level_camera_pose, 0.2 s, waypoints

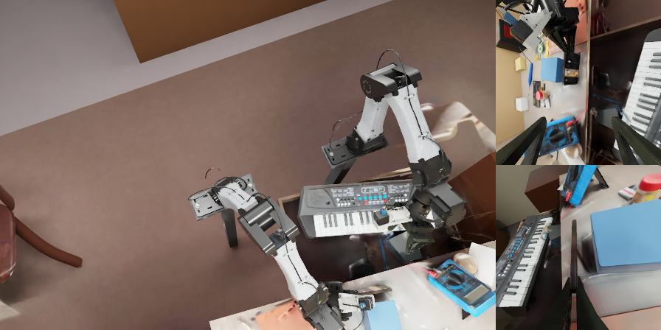R 305 1306 63, 78 57 25, 14 24 -96, 8. L 416 1199 204, -24 77 -59, -24 54 81, 92. Camera 1486, 0 94 33, 100 0 0
R576826266578557525514524404008 L604800301476577441476554581092

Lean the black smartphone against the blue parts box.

R576826266579557525513523404000 L604802302474578443475551582092
